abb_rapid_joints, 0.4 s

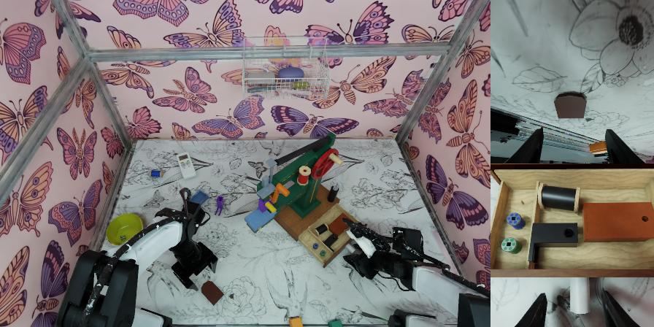R joints -9 68 13 -4 -31 -39, 237 -248 23, 52 44 -73, 64 -77 -1, 52. L joints -18 83 45 -61 18 -61, 154 200 55, -24 -26 -93, 72 -69 1, 62. Camera -108 70 880, 64 1 -77, 0 -100 -2
T_ROB_R: MoveAbsJ [-8.8,67.8,13.4,-3.8,-30.9,-39.3], vmax, fine, tool0;
T_ROB_R: g_MoveTo 51.7;
T_ROB_L: MoveAbsJ [-17.5,83.0,44.6,-61.3,18.1,-61.4], vmax, fine, tool0;
T_ROB_L: g_MoveTo 62.0;

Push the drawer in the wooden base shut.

T_ROB_R: MoveAbsJ [-8.6,68.2,13.6,-1.1,-31.2,-37.9], vmax, fine, tool0;
T_ROB_R: g_MoveTo 52.5;
T_ROB_L: MoveAbsJ [-17.4,83.1,44.4,-61.3,18.4,-61.3], vmax, fine, tool0;
T_ROB_L: g_MoveTo 62.5;
